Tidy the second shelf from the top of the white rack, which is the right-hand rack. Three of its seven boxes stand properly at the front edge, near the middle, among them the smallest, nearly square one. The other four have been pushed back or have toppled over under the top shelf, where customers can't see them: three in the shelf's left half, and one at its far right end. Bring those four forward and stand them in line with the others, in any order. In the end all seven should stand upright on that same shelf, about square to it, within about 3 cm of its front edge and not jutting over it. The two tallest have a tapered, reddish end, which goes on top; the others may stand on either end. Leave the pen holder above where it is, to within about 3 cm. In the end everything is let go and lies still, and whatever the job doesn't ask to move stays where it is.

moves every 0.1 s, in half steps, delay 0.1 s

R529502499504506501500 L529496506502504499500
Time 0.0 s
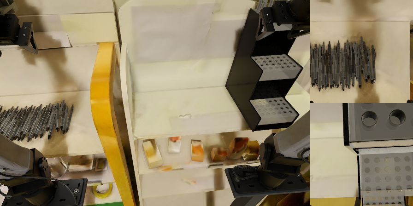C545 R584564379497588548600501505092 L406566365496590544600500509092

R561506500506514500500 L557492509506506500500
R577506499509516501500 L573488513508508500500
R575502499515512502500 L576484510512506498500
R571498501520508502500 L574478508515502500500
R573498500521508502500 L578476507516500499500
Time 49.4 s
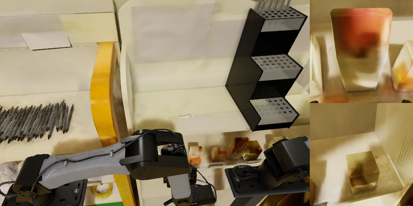C545 R642675350513542590599500486092 L521689347501542591600498500083

L412490488461476504500
L411486484463474503500
L412484480465474503500
L434482485476480503500
L445472492482482503500
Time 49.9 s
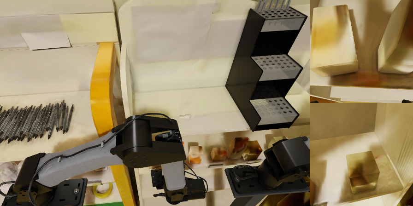C545 R642675350513542590599500486092 L508690343491563577599498514083

L449466499485482505500
L451474509490486507500
L459486515495492510500
L464498518499496511500
L465502515502500512500
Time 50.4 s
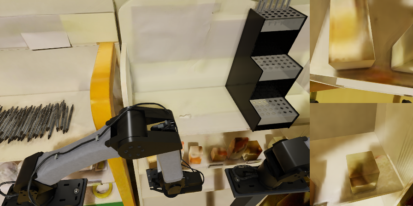C545 R642675350513542590599500486092 L504689343486571569597497523083

L467504515504502511500
L468504512504504511500
L466508513504502513500
L465512515504502513500
L465512515502500514500
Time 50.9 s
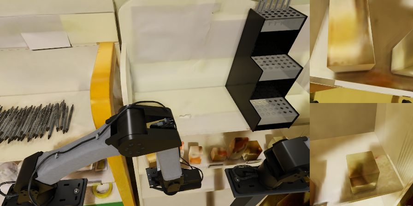C545 R642675350513542590599500486092 L504689344487571569597495523083

L467512515502500514500
L468510512504500513500
L474506510504502513500
L475504508504502513500
L478502509504502513500
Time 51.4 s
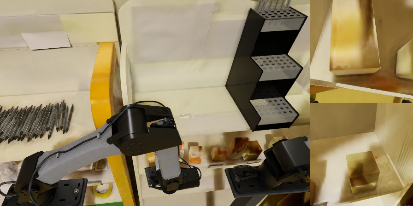C545 R642675350513542590599500486092 L502691345486572568597496524083

L478502509504502511500
L478502509504502513500
L475504508504502513500
L475502508504502513500
L473502508504502513500
L473502508504502513500
L473502508504502513500
L473502508504502513500
L473502508504502513500
L475502508504502511500
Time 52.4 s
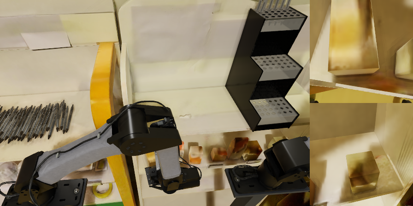C545 R642675350513542590599500486092 L502691346485572568597497524083

L478500505506502511500
L482498503505502509500
L484496503504502507500
L486496502504500507500
L486496502504500507500
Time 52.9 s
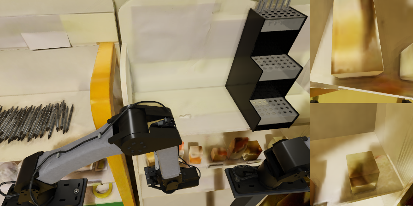C545 R642675350513542590599500486092 L501692346484571568597499524083

L486496502504500505500
L486496502504500505500
L486496502504500505500
L486496502504500505500
L486496502504500505500
L486496502504500505500
L488496502
L492498500
L494498500
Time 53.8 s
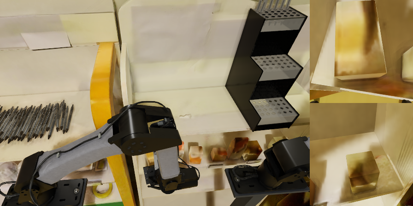C545 R642675350513542590599500486092 L500691346484570569597500524083

L494498500
L492504515503500503500
L489508533508500504500
L485518553510500505500
L488522562511500503500
L500516554512502498500
